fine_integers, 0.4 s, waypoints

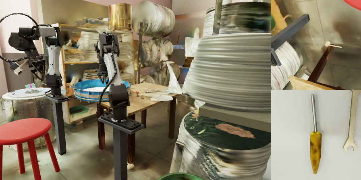R 252 104 112, 12 8 -99, 15 -99 -6, 33. L -151 101 199, 11 -46 -88, 21 88 -43, 93. Camera -487 -828 325, 73 64 -22, 66 -75 0
25200,10375,11236,-30528,-2254,-1999,3277,-15086,10076,19930,2700,28895,-6837,9254

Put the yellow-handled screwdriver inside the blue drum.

25168,8349,16761,-30462,-2053,-4530,3366,-15080,10093,19945,2708,28899,-6846,9286
